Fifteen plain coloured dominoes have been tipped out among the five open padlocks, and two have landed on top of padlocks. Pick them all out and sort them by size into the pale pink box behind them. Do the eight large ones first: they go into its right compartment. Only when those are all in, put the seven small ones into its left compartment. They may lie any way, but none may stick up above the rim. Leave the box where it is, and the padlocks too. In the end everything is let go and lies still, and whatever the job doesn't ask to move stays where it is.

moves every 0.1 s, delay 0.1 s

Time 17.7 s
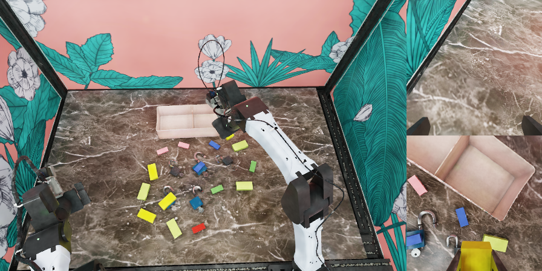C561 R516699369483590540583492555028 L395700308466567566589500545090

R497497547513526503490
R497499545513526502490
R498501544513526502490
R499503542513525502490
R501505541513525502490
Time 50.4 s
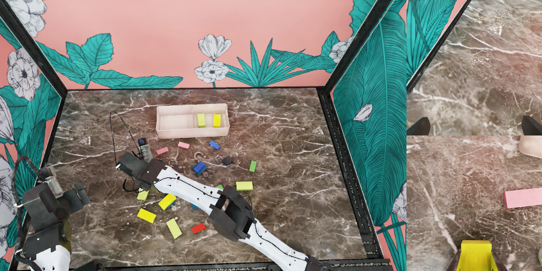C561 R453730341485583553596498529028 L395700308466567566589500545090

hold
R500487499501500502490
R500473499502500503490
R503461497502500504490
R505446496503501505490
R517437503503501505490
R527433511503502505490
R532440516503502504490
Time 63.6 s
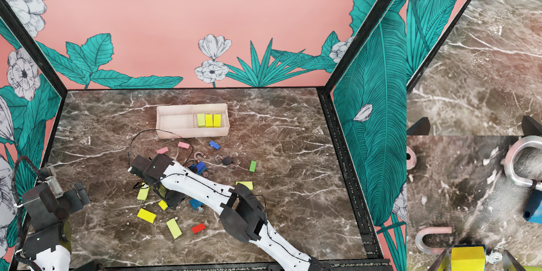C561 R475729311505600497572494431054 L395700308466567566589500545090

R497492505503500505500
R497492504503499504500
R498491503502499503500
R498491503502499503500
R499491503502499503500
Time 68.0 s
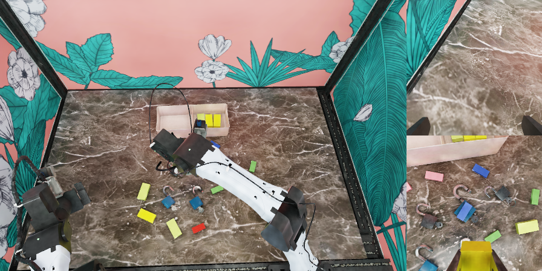C561 R500691335515587548599489489028 L395700308466567566589500545090

R509486544516485493490
R508486545516486494490
R506487547514488496490
R504486548513491498490
R502489549511494500490
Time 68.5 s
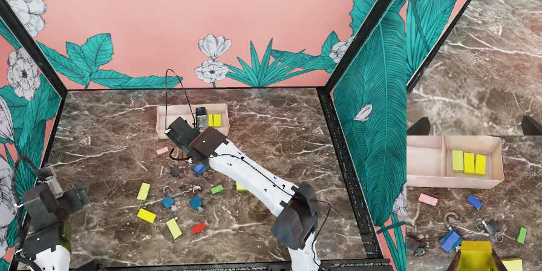C561 R505690348513580558598482503028 L395700308466567566589500545090

R501495549508496500490
R501500549507498500490
R501506547505498500490
R502510543503498501490
R501508543503498502490
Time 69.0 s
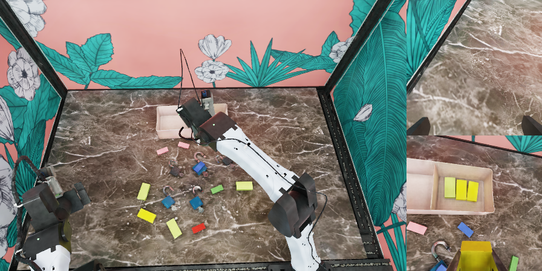C561 R510689365514577563598478505028 L395700308466567566589500545090

R500509543503498503490
R500510543503498503490
R500515541503498503490
R499516541503498503490
R499519540503498503490
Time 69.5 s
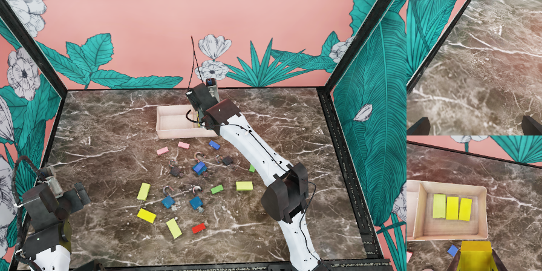C561 R513692378514576563597478505028 L395700308466567566589500545090

R498519540503498504490
R498523537503498504490
R498525536504498504490
R497531531503498503490
R495533527503498503490
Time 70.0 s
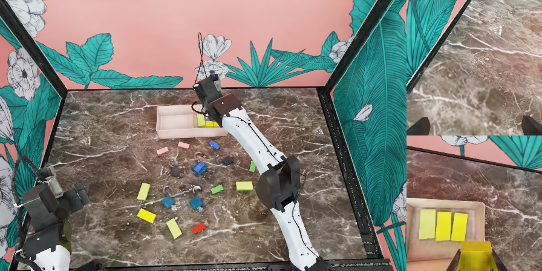C561 R517702389515577562597477505028 L395700308466567566589500545090

R493528523503498503490
R493525519503499503490
R493524516503499503490
R494523514503499503490
R495523512502500503490
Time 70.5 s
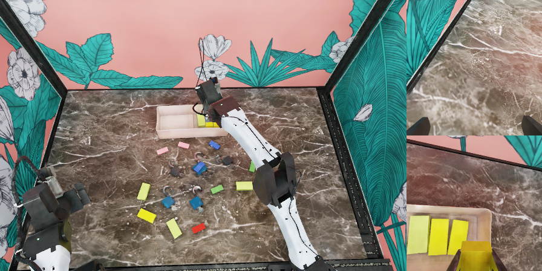C561 R517709393514577562597477506028 L395700308466567566589500545090

R496523511502500503490
R495521511502500503490
R495522510501500503490
R495519510502500503490
R493517508502499503490
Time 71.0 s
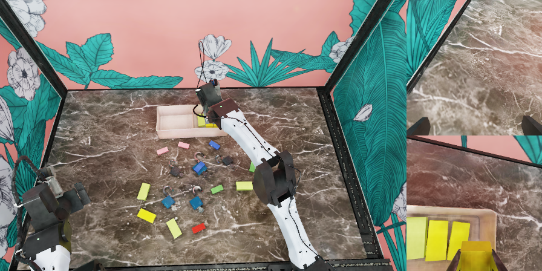C561 R517713393515578561597476507028 L395700308466567566589500545090

R491514507502499503490
R491512507502499503490
R492509508502499503490
R493509508502499503490
R493509508503499503490
R493510508503499503490
R493510508502500503490
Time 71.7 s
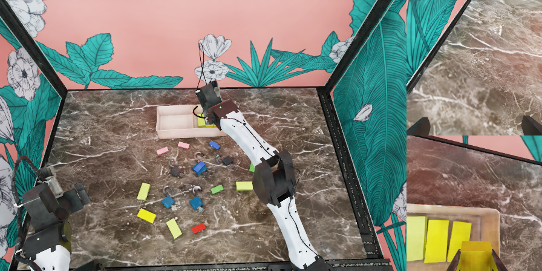C561 R516715394514578562597477507028 L395700308466567566589500545090

R494508507502500503490
R495506505
R497500504
R498496503
R500497501
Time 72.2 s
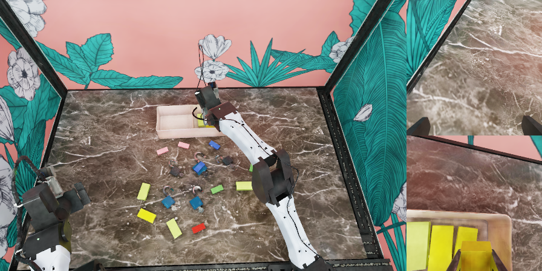C561 R515717395512577563597479507028 L395700308466567566589500545090

hold
hold
hold
R501499499500500500514
R501499499500500500512
R500499499500500500508
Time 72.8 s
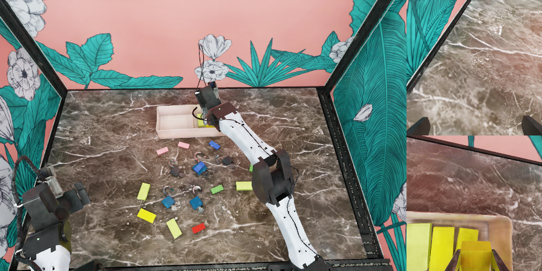C561 R515717395512577563598479507034 L395700308466567566589500545090

hold
hold
hold
R498486497501500501500
R495472494503499502500
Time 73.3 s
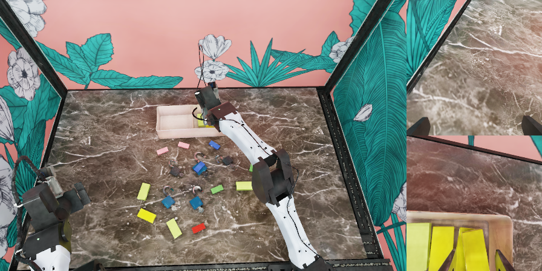C561 R515718395512577563598479507039 L395700308466567566589500545090

R494460487504499502500
R494449480504499502500
R488449473503497502500
R484458469502495501500
R482474466499493500500
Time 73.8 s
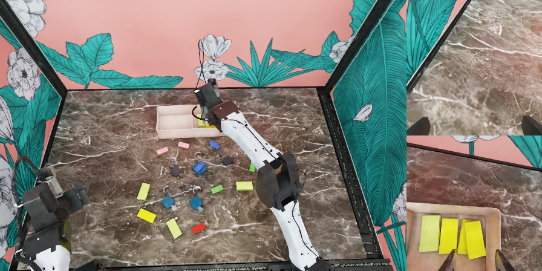C561 R513707390509576565598481508039 L395700308466567566589500545090

R481486465498492499500
R479490467498492500500
R477489468499491501500
R475485470500490502500
R474484471500489503500
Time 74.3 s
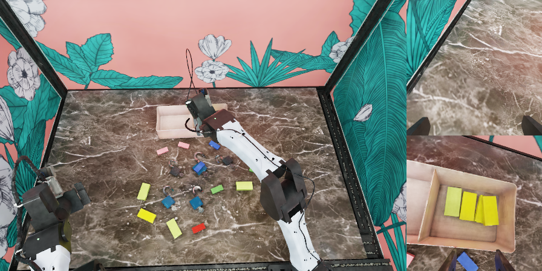C561 R507705376505579562596480518039 L395700308466567566589500545090

R474485471501488503508
R474487471500488503508
R473489471500487502509
R472489472500486502505
R473490471500486502506
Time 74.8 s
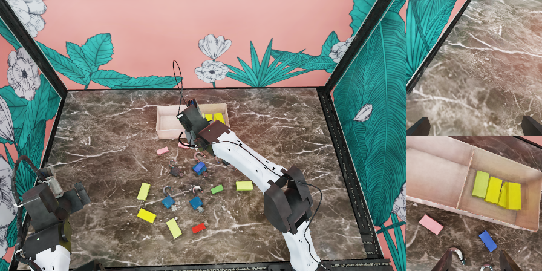C561 R497705363494581559593483532050 L395700308466567566589500545090

R473490471500486502500
R473490471500486502500
R472490471499485502500
R473492470499485502500
R473493470499485503500
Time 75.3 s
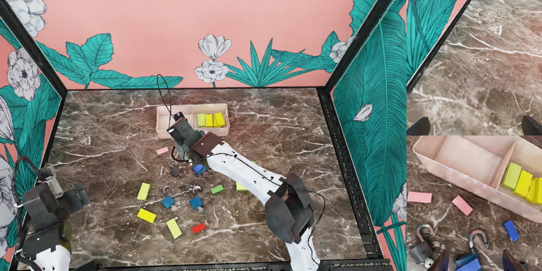C561 R488705351484583554587485547054 L395700308466567566589500545090

R474493469499485502500
R473492470499484503500
R472492470499484503500
R473493470499484503500
R473494470499485502500
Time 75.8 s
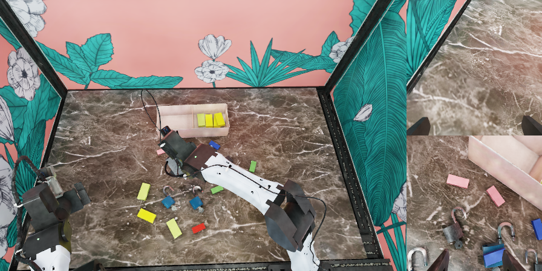C561 R481707340476584548579488560054 L395700308466567566589500545090

R473495469498485502500
R473497469498485502500
R473500469498485502500
R473504469497485501500
R473507469497485500500
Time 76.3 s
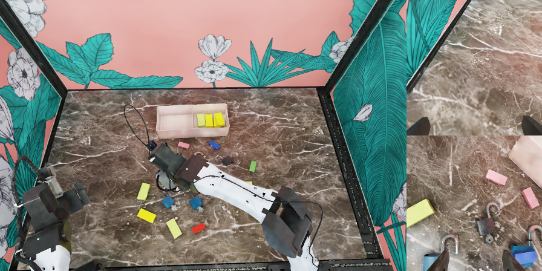C561 R472708329467586540568492573054 L395700308466567566589500545090

R471510470497485500500
R470514470497485500500
R467513472497486500500
R465509473498486501500
R465504473499487503500
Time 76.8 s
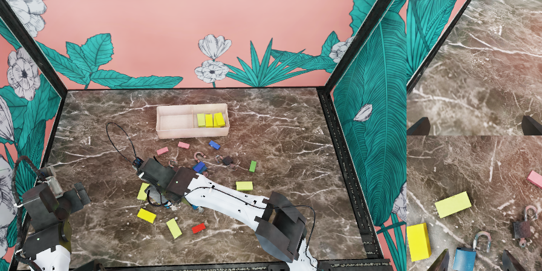C561 R462712316461587530555495584054 L395700308466567566589500545090

R466502472499487503500
R467505472499488502500
R467508472498489502500
R470513471498489501500
R472514473498490501500
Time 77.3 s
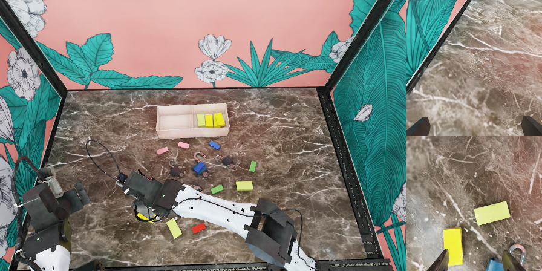C561 R452713304456587523544499590054 L395700308466567566589500545090

R478511481499492501500
R486513488499494500500
R492515494500496500500
R495518496500497499500
R498522495499497498500
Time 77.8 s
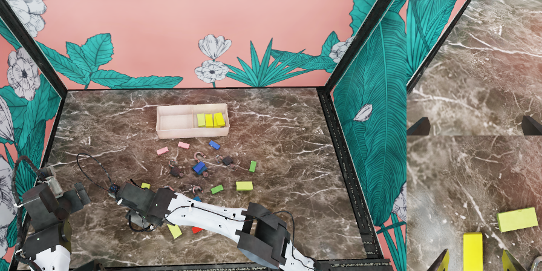C561 R448716300454586520540500592054 L395700308466567566589500545090

R500524494499497497500
R500523493499497496500
R500521494499497497500
R499520494499497497500
R500517496499497497500
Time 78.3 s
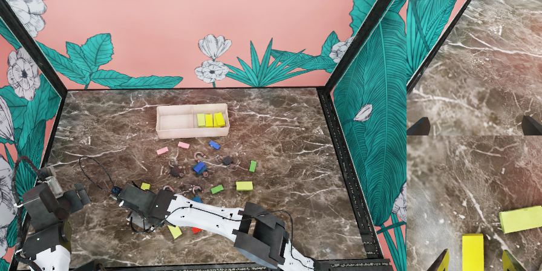C561 R449720300455587520540500592054 L395700308466567566589500545090

R500515498499497498500
R500513498499497498500
R500512498499498498500
R499511498499498498500
R500511498499498498500
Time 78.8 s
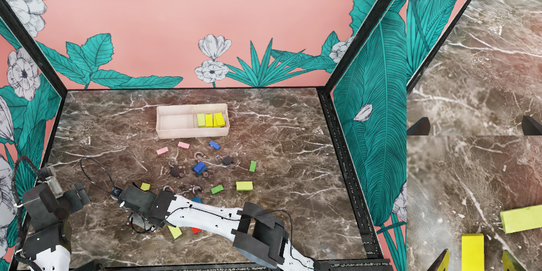C561 R449722300456587520540500592054 L395700308466567566589500545090

R500511498499498498500
R500511498499497498500
R500510498500498498500
R500507498
R500503499
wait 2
